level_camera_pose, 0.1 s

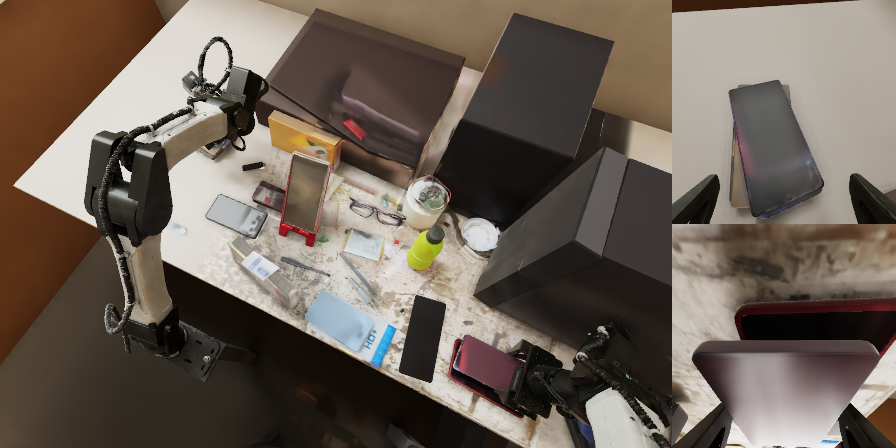R 338 751 3, -20 97 16, -46 5 -89, 74. L -302 683 579, -58 60 55, 65 -7 76, 93. Camera 794, 0 92 40, 100 0 0
R585688251480597516454505411074 L424671395442560555565493576093

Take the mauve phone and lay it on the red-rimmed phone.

R583691248476596511456499410033 L417676394433562539552502586094
